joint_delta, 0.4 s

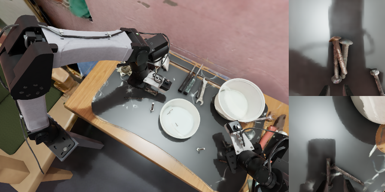R joints 8 101 61 -28 -8 -49, 380 -228 34, 34 20 -92, 82 -54 19, 23. L joints -19 117 86 -54 7 57, 371 163 22, 3 -13 -99, -97 -23 0, 19. Camera 165 -11 619, 27 22 -94, 64 -77 0

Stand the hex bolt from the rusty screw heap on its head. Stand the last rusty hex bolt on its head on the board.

R500499494495498497499 L499484487516499497500
